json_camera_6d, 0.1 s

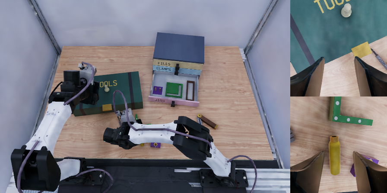R -23 188 991, 17 -10 98, 90 -38 -20, 49. L -241 -3 957, 21 -20 96, 96 23 -16, 51. Camera 974, -1 -52 -85
{"right": {"position": [-0.023, 0.188, 0.991], "rotation": [-0.394, -0.919, -0.027, 0.903, -0.382, -0.196], "gripper": 0.049}, "left": {"position": [-0.241, -0.003, 0.957], "rotation": [0.187, -0.952, -0.241, 0.961, 0.229, -0.158], "gripper": 0.051}}

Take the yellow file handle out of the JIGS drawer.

{"right": {"position": [0.030, 0.177, 0.937], "rotation": [-0.083, -0.987, -0.136, 0.990, -0.067, -0.120], "gripper": 0.072}, "left": {"position": [-0.241, -0.003, 0.957], "rotation": [0.188, -0.953, -0.240, 0.960, 0.229, -0.158], "gripper": 0.052}}
